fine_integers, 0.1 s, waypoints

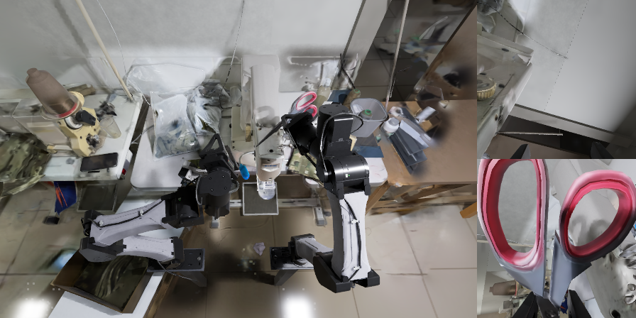R 259 -155 470, 86 35 -38, -21 -45 -87, 27. L 207 29 446, 100 -2 -1, 1 35 94, 53. Camera -192 -28 985, 54 1 -84, -1 -100 -3
25876,-15495,47026,-19244,8539,-9761,2741,20712,2908,44573,9545,13522,9214,5296

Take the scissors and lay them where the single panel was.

27152,-14304,50144,-17934,9076,-11424,80,21283,2369,44811,9574,13506,9199,5286
